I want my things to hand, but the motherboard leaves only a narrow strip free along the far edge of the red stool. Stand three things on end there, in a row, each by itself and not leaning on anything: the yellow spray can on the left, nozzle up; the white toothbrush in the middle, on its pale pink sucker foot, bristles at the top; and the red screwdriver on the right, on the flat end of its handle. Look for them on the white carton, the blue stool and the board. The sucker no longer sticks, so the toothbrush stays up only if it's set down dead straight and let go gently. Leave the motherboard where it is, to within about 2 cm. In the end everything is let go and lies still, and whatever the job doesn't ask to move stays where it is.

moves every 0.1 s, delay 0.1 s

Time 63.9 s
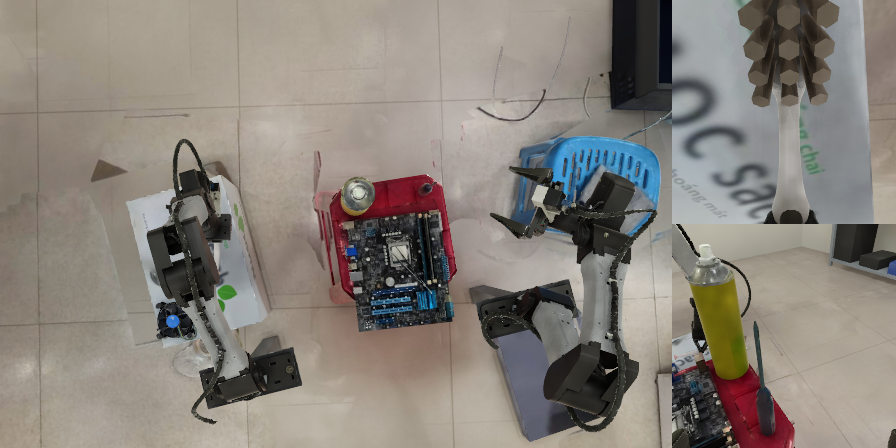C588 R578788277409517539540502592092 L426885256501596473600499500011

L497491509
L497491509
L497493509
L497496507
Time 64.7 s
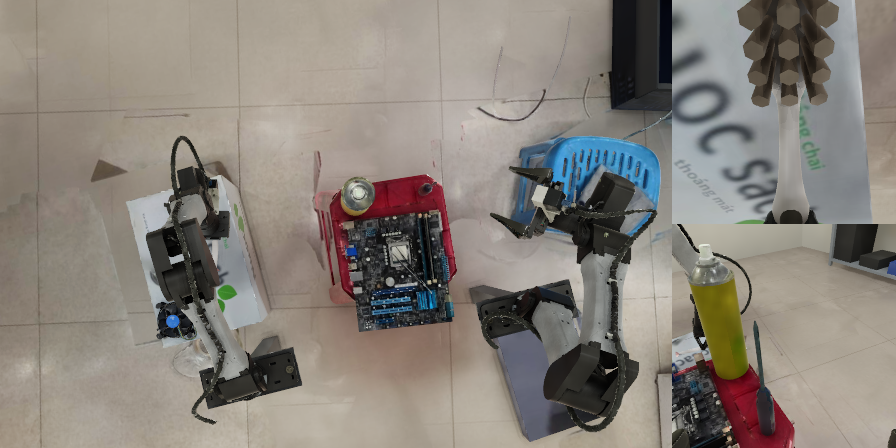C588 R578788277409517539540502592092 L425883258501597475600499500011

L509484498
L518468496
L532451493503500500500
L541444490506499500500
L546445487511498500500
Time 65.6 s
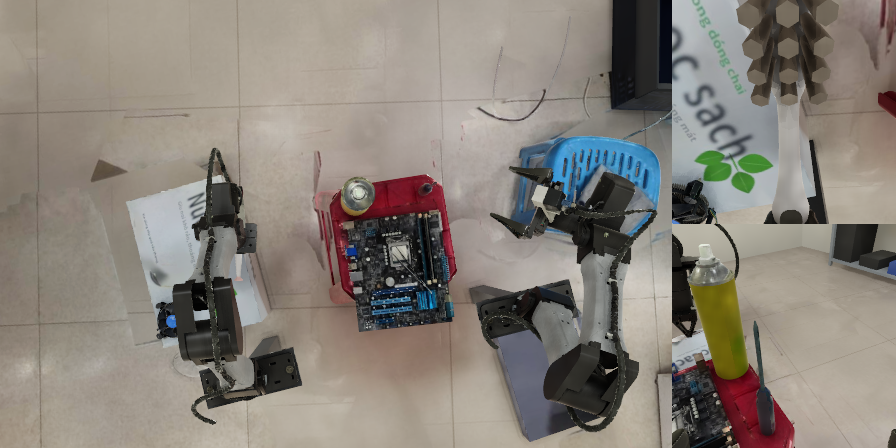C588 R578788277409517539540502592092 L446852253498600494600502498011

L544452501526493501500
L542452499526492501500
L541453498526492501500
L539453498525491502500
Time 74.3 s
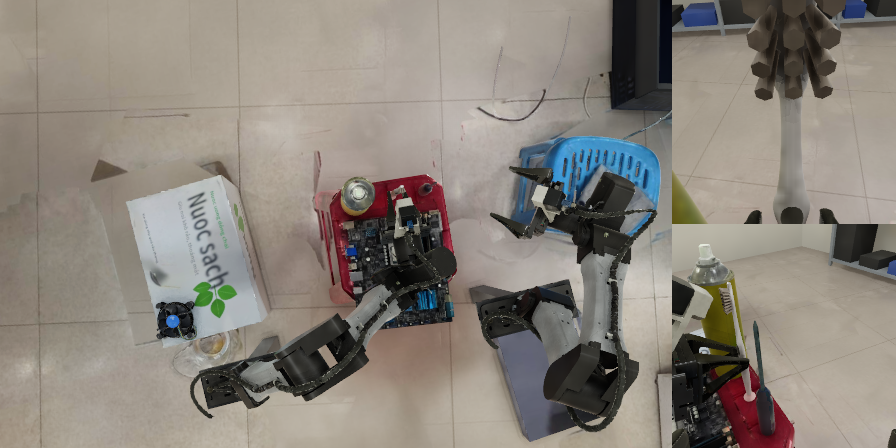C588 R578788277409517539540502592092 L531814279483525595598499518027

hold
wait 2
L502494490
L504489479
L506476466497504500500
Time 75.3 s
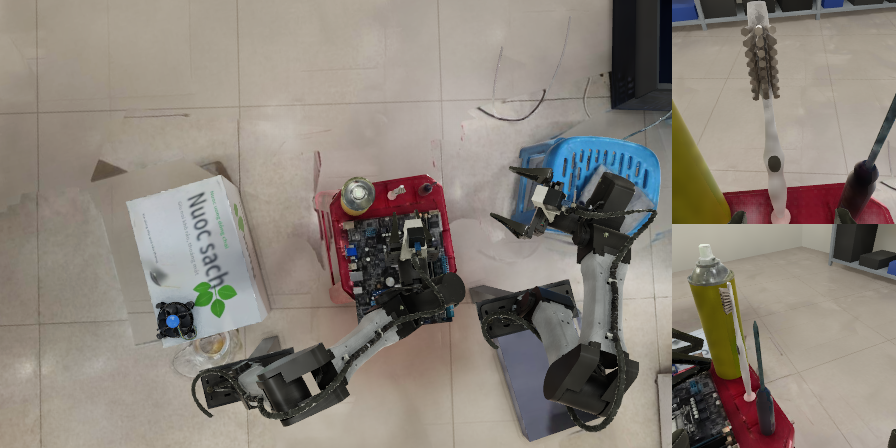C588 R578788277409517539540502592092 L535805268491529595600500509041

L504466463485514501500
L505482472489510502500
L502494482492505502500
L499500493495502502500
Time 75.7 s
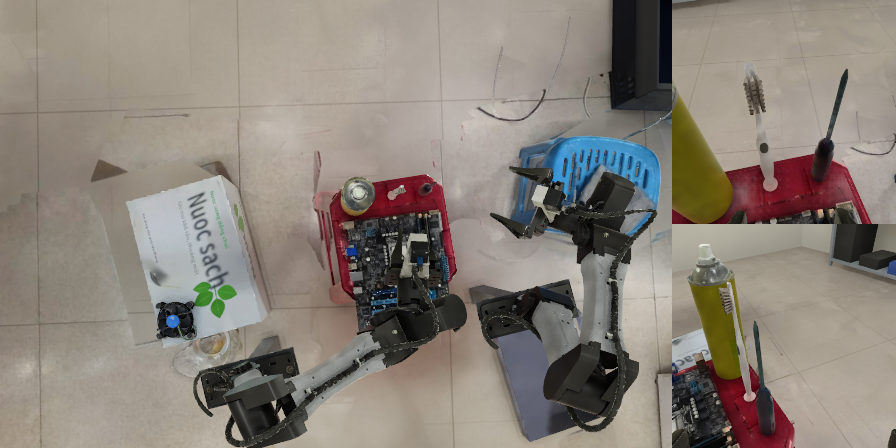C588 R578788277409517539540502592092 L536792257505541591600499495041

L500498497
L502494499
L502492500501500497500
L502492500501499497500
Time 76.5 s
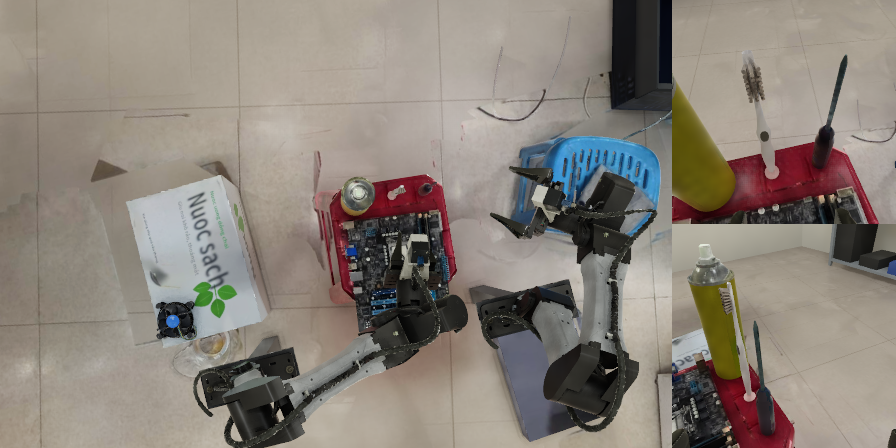C588 R578788277409517539540502592092 L536792256505545589600500494041

L500498499
L499498500
L499498500
L499498500
L499498500
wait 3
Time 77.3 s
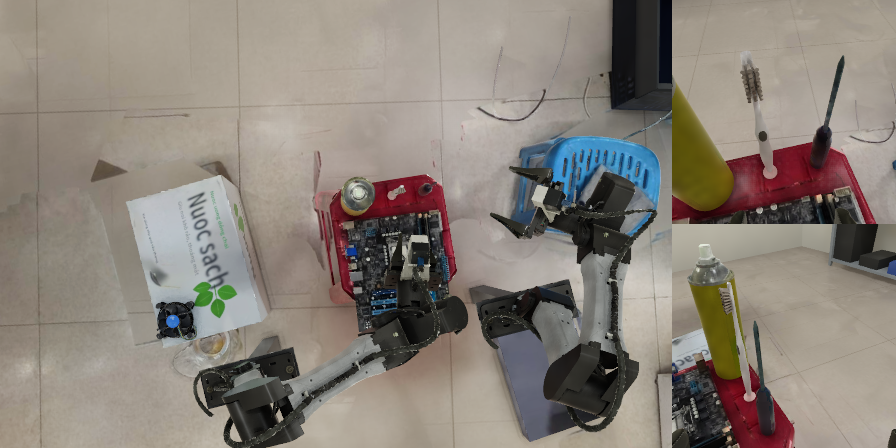C588 R578788277409517539540502592092 L536792256505545589600499494041

hold
hold
hold
hold
hold
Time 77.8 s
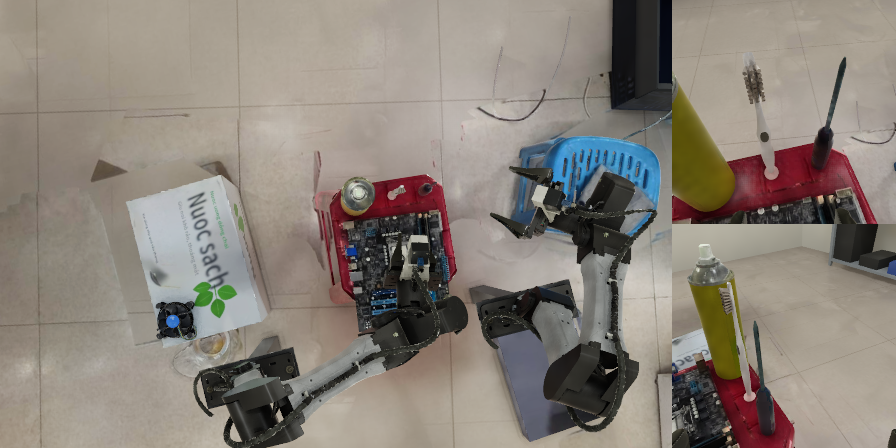C588 R578788277409517539540502592092 L536792256505544590600500495041

hold
hold
hold
hold
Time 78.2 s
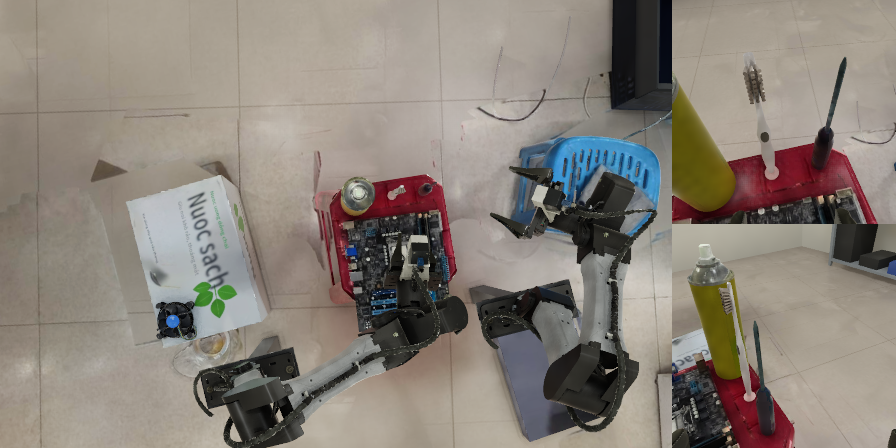C588 R578788277409517539540502592092 L536792256505544590600500495041

hold
hold
hold
hold
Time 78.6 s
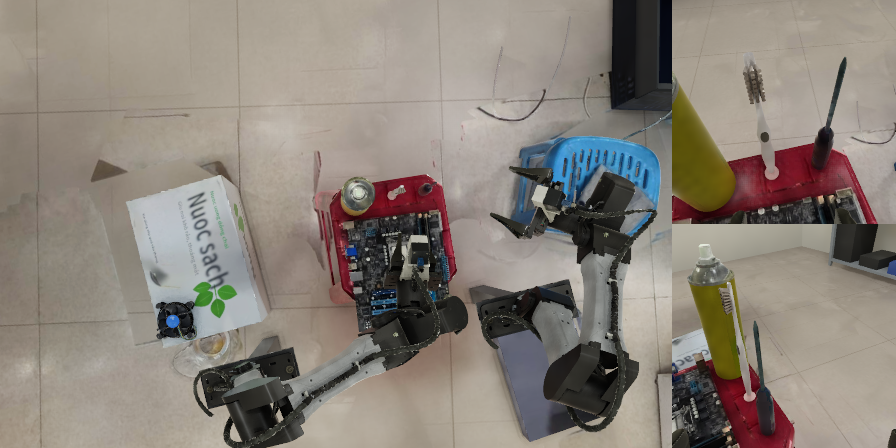C588 R578788277409517539540502592092 L536792256505544590600500495041

done
